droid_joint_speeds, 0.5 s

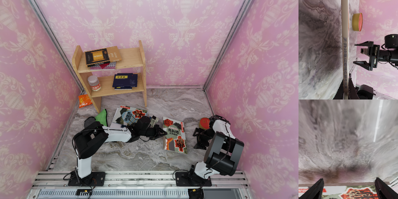R joints -28 87 51 -63 -21 70, 206 -351 57, 4 38 -92, -99 17 3, 78. L joints -53 113 60 26 29 -75, 240 -156 99, 7 -91 -40, 1 -40 92, 7. Camera -123 -57 885, 64 0 -77, 0 -100 0

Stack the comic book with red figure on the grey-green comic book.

[-0.06, -0.03, 0.26, -0.17, 0.00, -0.03, 0.15, 0.08, -0.45, -0.91, 0.83, -1.03, -0.44, 1.00]
